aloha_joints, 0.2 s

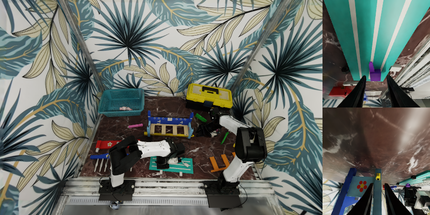R joints 1 102 66 -49 -31 94, 322 -207 67, 4 52 -86, -100 3 -3, 27. L joints -66 106 67 -62 -4 19, 124 59 36, -2 21 -98, -100 -8 1, 46. Camera -114 68 893, 63 -1 -78, 0 -100 2
[-1.147, 1.849, 1.169, -1.089, -0.077, 0.331, 0.49, 0.025, 1.785, 1.144, -0.852, -0.539, 1.644, 0.29]

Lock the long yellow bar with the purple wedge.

[-1.139, 1.858, 1.131, -1.036, -0.084, 0.329, 0.50, 0.025, 1.785, 1.144, -0.852, -0.539, 1.644, 0.30]
